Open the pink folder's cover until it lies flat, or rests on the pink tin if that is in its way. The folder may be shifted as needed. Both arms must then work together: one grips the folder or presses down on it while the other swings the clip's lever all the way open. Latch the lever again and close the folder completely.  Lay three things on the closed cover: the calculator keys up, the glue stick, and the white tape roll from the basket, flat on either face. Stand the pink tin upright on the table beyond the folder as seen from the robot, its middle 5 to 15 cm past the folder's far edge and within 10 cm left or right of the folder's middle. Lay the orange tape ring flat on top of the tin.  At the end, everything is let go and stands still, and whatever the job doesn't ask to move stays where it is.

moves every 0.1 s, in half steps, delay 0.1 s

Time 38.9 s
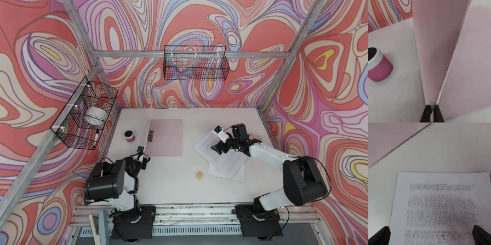C551 R548692368444568547563498578088 L439703359508542591596521482004

R457504542504488508500 L490490513502492458500
R437504557505484509500 L492492514501496463500
R444500545507486511500 L496492515503500474500
R441494546509484512500 L498492516503502474500
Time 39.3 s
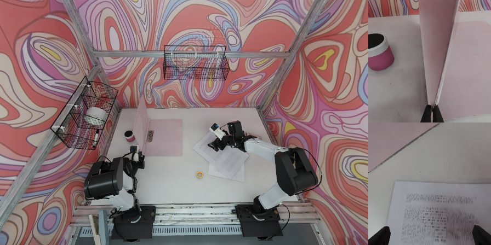C551 R543694374441567545560499580088 L435703359510540591599499489003

R439492549510482513500 L498494516503504474500
R429494558509480515500 L495494516502504471500
R441496543507482511500 L498494516503506477500
R441498540506482512500 L499494514501506476500
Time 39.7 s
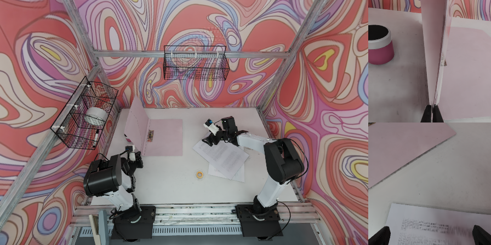C551 R534694383435563543555499584088 L433703359515539591598484491003

R437496545507482513500 L499494514501506476500
R430500554507480513500 L496496515501508473500
R441502540507482511500 L498494516502508478500
R442500538507480511500 L498494516502508478500
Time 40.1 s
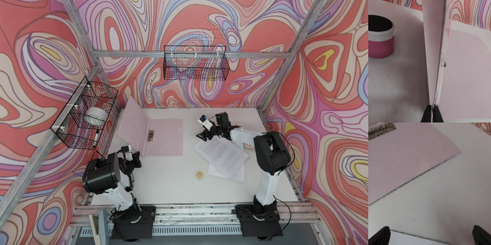C551 R525695392429558540549499587088 L431704360520538590595469492003

R439498542506480512500 L498496516503508477500
R429500551506478512500 L495496516503508474500
R443506534503482510500 L498496516503506480500
R441520520501480508500 L497496513503506480500
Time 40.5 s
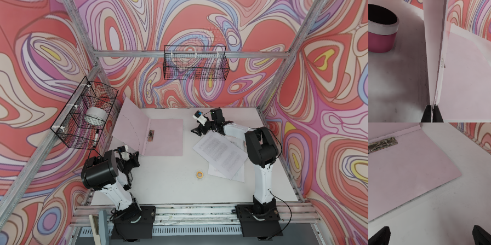C551 R516694402423552538543498590088 L430705360526536589589456492003

R436530513501478508500 L496498512503506477500
R427534519503478510500 L493498512503508474500
R444532507501482508500 L495496513502508481500
R451528497501484508500 L497496513503508487500
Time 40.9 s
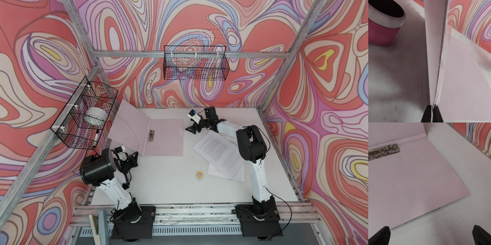C551 R506698407419548532536498593088 L428707360531534589582443493003

R458520498504486508500 L497496513503508490500
R458516502505486509500 L497496513503508490506
R460520499504488508500 L497496513503508492500
R465520496502488507500 L499494514505506494500
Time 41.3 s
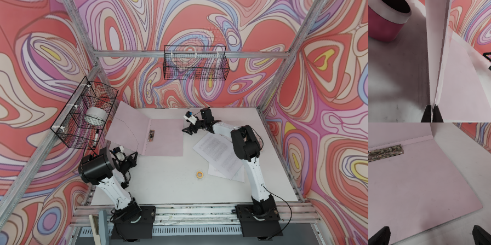C551 R501702408416546528531498595088 L427707360535533588576435494003

R471516495502490507500 L500494513505506497500
R475512496502492507500 L500494513507506498500
R477510494501492506500 L497492513507506501500
R478510496501492506500 L497492513507506501500
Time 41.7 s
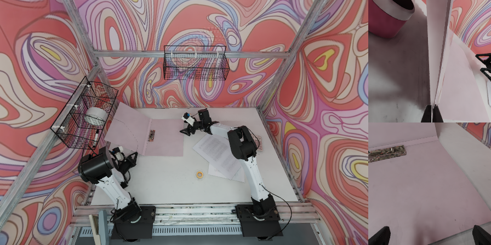C551 R497705408414544526528497596088 L427708360537532587572431495003

R477512494501492506500 L497492513506506502500
R482512494500494503500 L497492513508506503500
R485510493500494503500 L497492513508506503500
R489506494 L497492513508506506500
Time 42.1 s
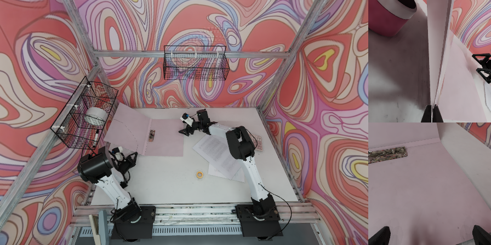C551 R495706408413543525526496596088 L427708360538531587570428495003

R492504494 L499490514509506507500
R494504495 L499490512508506509500
R495506493 L497490510508504509500
R495506493 L498490509507502508500
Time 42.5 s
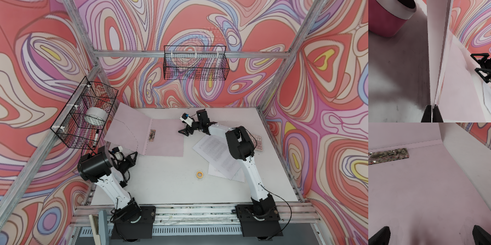C551 R494706408413542525526496597088 L427709361539530587569428494003

R497506495 L498492506507502508500
R497502498 L498492506505502507500
L498492503505500504500
L498494503
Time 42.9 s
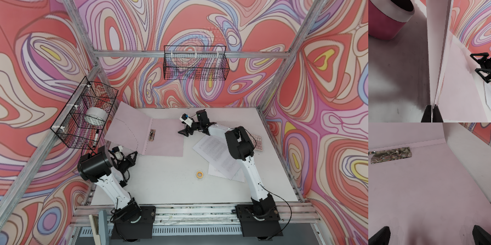C551 R494707407412541523524497597088 L427708362539530587571430492003

L499494502
L499494502
L499496502
hold
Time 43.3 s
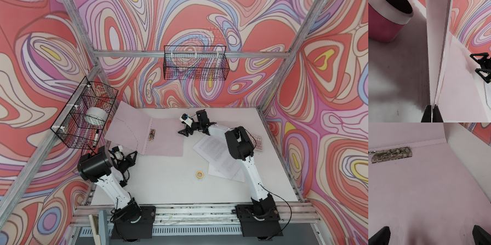C551 R494706407412541523524497597088 L427708362539530587571430492003

hold
hold
hold
hold
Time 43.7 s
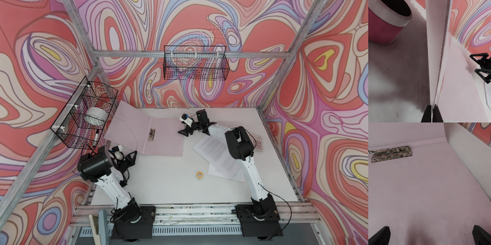C551 R494706407412541523524497597088 L427707362539529587572431491003

hold
hold
hold
hold
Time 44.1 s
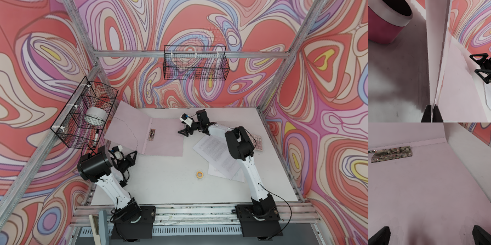C551 R494706407412541523524497597088 L427707362539529587571430491003

hold
R498506503
R495512509498498499500
R492518514
R491524511498494499500
R492526507496494499500
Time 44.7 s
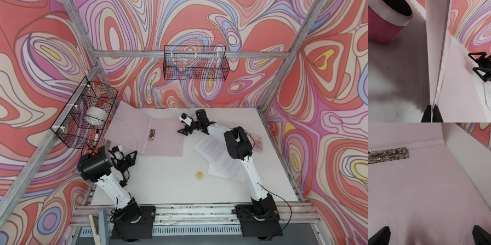C551 R492707410412541524524496597088 L427707362539529587571430491003

R492526507496494499500
R494524508496494499500
R494522508497494498500
R498524503495494496500
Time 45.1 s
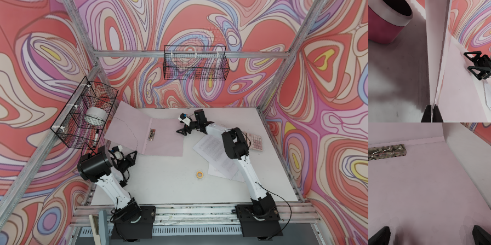C551 R490711412411540521522496598088 L427707362539529587571430491003

R502528501494496495500
R507536495489498494500
R510542490488500493500
R513538490488500493500
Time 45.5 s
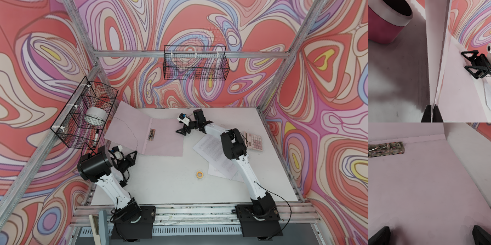C551 R489712413411541520520496598088 L427707362539529587571430491003

R513538490488500493500
R513538490488500493500
R513538490491500493500
R513538490491500493500 L501500498500500500526
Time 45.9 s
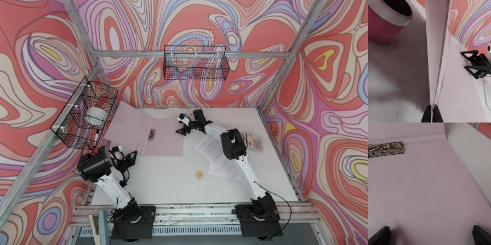C551 R489712413411541519520497598088 L427707362539529587571430491003

R514538488491502493500 L501500498500500500526
R513536490491502493500 L501500498500500500515
R511536489491502493500 L502504497
R511536489491502493500 L502504497
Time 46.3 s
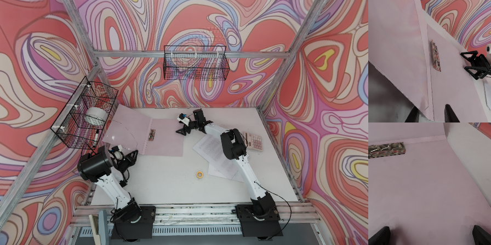C551 R489713413411541519519497598088 L426707362539528588572431491028

R510534487491500493500 L502504497
R509534489491500493500 L499500489
R509534489491500493500 L495496481
R509532489492500494500 L494492472
R507532491492502494500 L493488469
R507530491492502494500 L507488472495502503500
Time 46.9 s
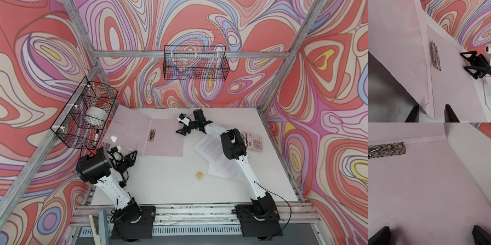C551 R489713413411541518519497598088 L425706360538528588572431491028

R509530492492502494500 L519488476493504509500
R511530493491504493500 L541492484486504517500
R509532495491504493500 L555498492480502525500
R509530495492504491500 L559514506474500530500
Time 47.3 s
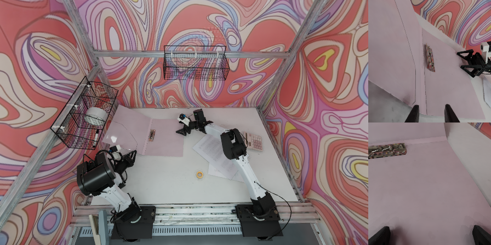C551 R489713412410540518518497598088 L428699359539529588577438487028

R509530495492504491500 L544528515470494535500
R509530495492504491500 L522548533465488538500
R509530495492504491500 L506548553467486545500
R509530495492504491500 L493542571471486551500
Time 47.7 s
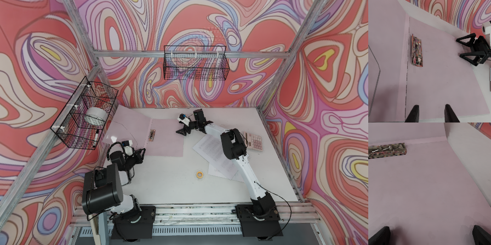C551 R489713412410540518518497598088 L440699363537542583586451486028

R509530495491504493500 L488544574472486555500
R509530495491504493500 L480542545476486540500
R509530495491504493500 L480538538478488538500
R509530495492504491500 L481532534480490538500
